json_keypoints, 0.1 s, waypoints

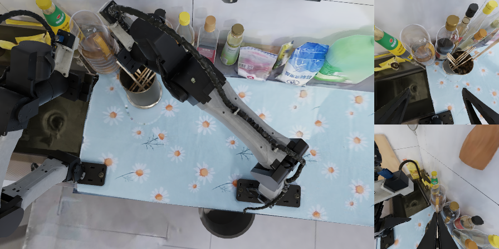R 303 138 378, 48 76 -44, 85 -53 0, 3. L 241 245 286, 59 -16 -79, -26 -96 1, 93. Camera -8 -53 1021, 19 2 -98, 11 -99 0
{"right": {"points": [245.9, 46.8, 430.5, 293.2, 144.6, 378.1, 313.1, 132.2, 378.2]}, "left": {"points": [170.7, 264.8, 381.0, 226.1, 190.5, 286.1, 255.7, 299.5, 285.3]}}

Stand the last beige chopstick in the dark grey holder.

{"right": {"points": [253.9, 56.4, 396.9, 303.5, 154.7, 348.1, 320.5, 144.1, 348.1]}, "left": {"points": [170.6, 264.5, 380.4, 225.4, 189.8, 285.4, 256.3, 298.7, 285.0]}}
